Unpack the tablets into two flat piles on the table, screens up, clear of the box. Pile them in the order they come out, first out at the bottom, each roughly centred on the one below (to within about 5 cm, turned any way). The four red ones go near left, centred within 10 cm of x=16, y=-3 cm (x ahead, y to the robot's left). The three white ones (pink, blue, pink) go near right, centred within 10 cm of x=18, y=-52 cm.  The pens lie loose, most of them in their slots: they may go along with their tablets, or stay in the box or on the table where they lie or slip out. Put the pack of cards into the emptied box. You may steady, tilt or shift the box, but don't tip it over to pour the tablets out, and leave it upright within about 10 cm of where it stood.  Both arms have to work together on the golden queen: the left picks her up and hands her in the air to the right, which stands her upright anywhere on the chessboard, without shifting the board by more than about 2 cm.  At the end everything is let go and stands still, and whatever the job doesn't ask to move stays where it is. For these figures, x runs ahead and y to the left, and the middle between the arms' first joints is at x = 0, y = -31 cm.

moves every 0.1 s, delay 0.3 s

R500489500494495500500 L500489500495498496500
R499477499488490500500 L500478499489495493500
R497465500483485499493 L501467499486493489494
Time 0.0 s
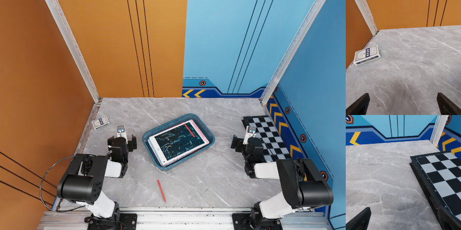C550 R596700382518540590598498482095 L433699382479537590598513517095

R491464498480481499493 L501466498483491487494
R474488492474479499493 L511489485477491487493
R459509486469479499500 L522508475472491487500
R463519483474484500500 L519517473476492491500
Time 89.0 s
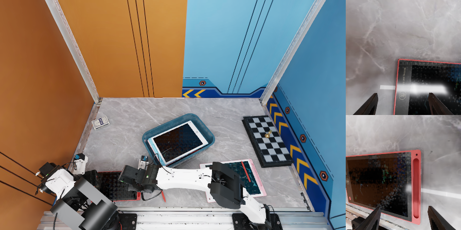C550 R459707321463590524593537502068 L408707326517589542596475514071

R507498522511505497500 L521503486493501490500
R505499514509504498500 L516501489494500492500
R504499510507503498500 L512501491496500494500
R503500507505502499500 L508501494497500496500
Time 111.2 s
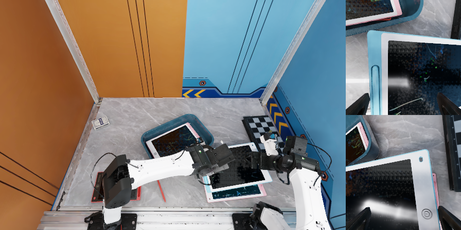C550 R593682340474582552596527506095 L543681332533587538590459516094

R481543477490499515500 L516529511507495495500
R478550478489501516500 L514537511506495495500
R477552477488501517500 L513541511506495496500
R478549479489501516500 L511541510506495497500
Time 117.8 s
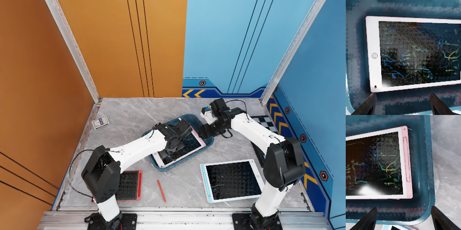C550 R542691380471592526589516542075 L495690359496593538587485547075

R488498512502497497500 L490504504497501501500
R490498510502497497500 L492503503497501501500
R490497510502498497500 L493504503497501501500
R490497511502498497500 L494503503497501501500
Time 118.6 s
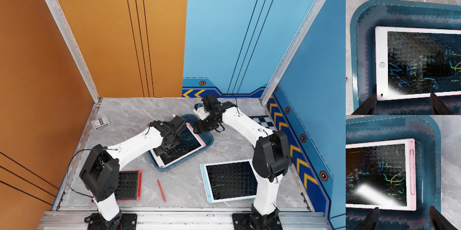C550 R535691386473593524587513547071 L489690362493593537585487550075

R496498505503499498500 L499504500497502501500
R496497505503499498500 L499504500497502501500
R496497505503499498500 L499504500497502501500
R496497505503499499500 L499504500497502501500
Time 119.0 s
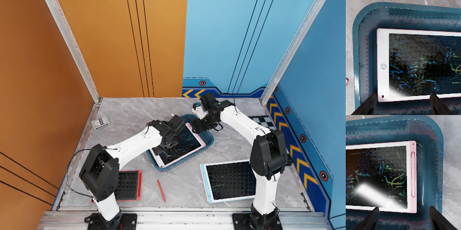C550 R534691387473593523587513548071 L489690363492593537585487551075

R497497505 L499504500
R499499504 L501503500
R499499504 L501503500
R499500502 L502502501
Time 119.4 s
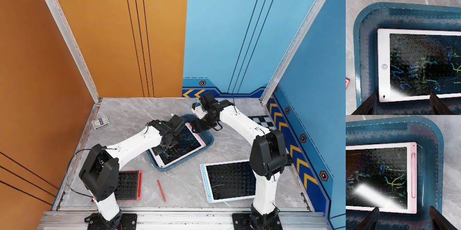C550 R534690387474593524586512549071 L488690363492593535586488550075

R499499502 L502501501
L501499502
L501499501
hold
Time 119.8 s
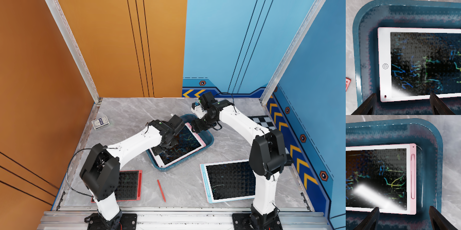C550 R534690388474593525587511549071 L488691362492594534586489549075

hold
hold
R504500508500500499500 L486501498499500499487
R508500515501501498500 L471503495497500498487
R508501514 L472503494497500498492
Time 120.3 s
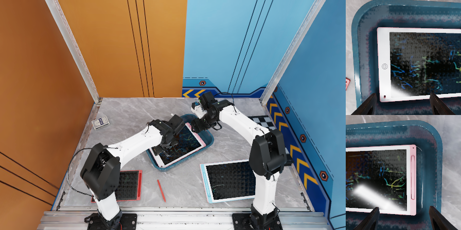C550 R533690388474593525586511549071 L488691363492594534586489549075

R513503513499501497500 L468501491497501498489
R517504516499501496500 L469500490497503497490
R515503513499501496500 L475502489497504498495
R515509511499501496500 L471505490497503497491
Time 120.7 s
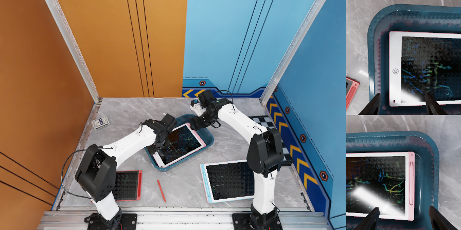C550 R533690392474593527586510550071 L480693362492595530585491552060

R514514509498501496500 L471508489497504497491
R512521508498501497500 L476522490497504497494
R509526505 L485533494499503498500
R508520502 L499526497501504498500
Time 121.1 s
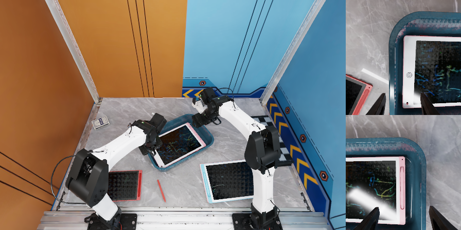C550 R536690397477593529587506550071 L471694360494596527585491552047

R507523500 L504530501502503498500
R505524500 L505531504502502498500
R506524500 L504532501
R505519499 L503529500
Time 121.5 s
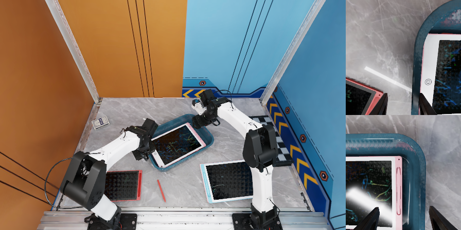C550 R536696399478593528586506550071 L465702358495597523586492551044

R504514499 L503523502
R503511497 L502522501
R503510496 L502522499
R504510495 L501516499
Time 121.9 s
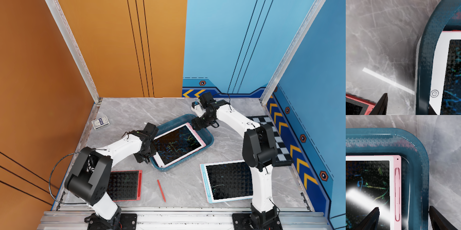C550 R536700399478593529586505550071 L465711359496597524586491550044

R503509495 L501512499
R503509494 L500511497
R502509493 L500509495
R501509493 L500509494
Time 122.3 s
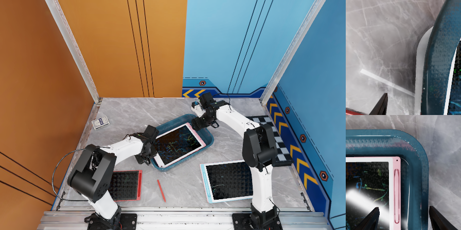C550 R536700400478593529586505550071 L466715359496597525586490550044

R500508492 L501508495
R499507492 L503506496
R500507492 L506505497
R501507493497502500500 L507504499
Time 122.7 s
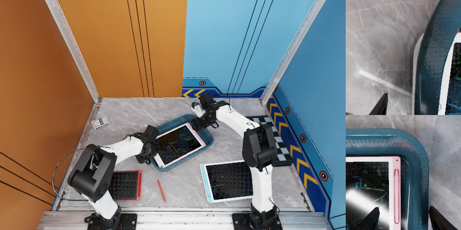C550 R536701400478593529586505550071 L466715360497596526586489550044

R501507493497502500500 L507503499
R501507493 L506502498
R501507493 L505502498
R501506494 L504502498
